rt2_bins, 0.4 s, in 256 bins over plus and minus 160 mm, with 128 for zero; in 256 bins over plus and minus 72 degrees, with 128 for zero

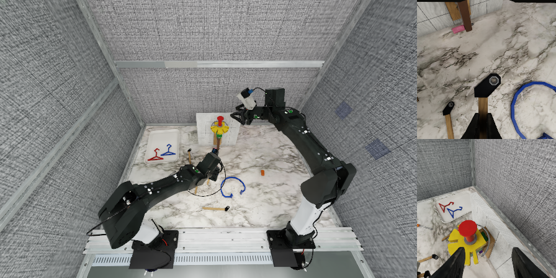R 479 -65 357, 52 77 -37, 84 -53 7, 55. L 303 43 114, 57 -29 -77, -41 -91 4, 9. Camera -57 67 796, 64 0 -77, 0 -100 0

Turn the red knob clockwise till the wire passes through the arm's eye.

0 127 140 138 126 128 135 102 156 68 163 88 105 156 255
